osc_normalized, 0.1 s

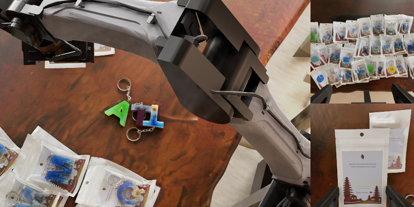R 490 -216 57, 20 -23 -95, -82 -57 -4, 75. L 279 273 305, 46 -2 -89, 0 -100 2, 92. Camera 155 -11 758, 18 -28 -94, -85 -53 0

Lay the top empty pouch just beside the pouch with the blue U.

[0.001, 0.007, -0.001, 0.000, 0.000, 0.014, -0.48, 0.000, 0.000, 0.000, 0.000, 0.000, 0.000, -1.00]
